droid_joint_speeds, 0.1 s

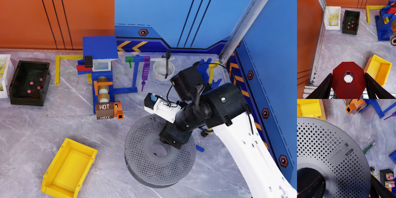R joints 26 87 101 -90 -8 -31, 245 -162 260, 16 21 -96, 84 -54 2, 76. L joints 8 56 83 -79 2 2, 212 327 299, 60 5 -80, 8 -100 0, 64. Camera 6 2 847, 50 -16 -85, -9 -99 14

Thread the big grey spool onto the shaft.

[-0.01, -0.02, -0.05, 0.03, 0.00, -0.01, 0.35, 0.00, 0.00, 0.00, 0.00, 0.00, 0.00, 0.46]
